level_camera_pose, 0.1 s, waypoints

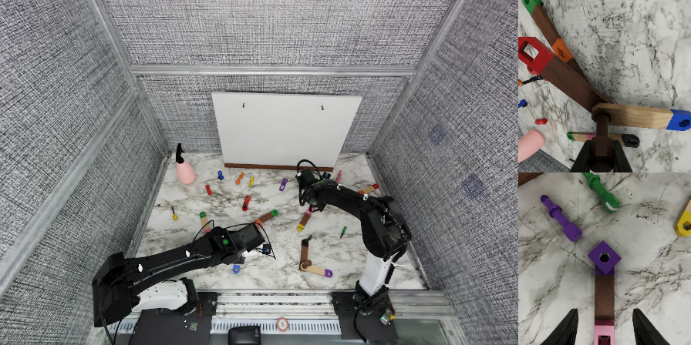R 257 822 521, 29 85 44, 83 0 -55, 50. L -74 772 296, 2 89 46, -5 46 -89, 20. Camera 886, 0 77 64, 100 0 0
R564706380529585544583500445050 L482693324502589546495546411020

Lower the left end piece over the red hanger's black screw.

R564705380529585544583500445050 L482693329503585552522550416000
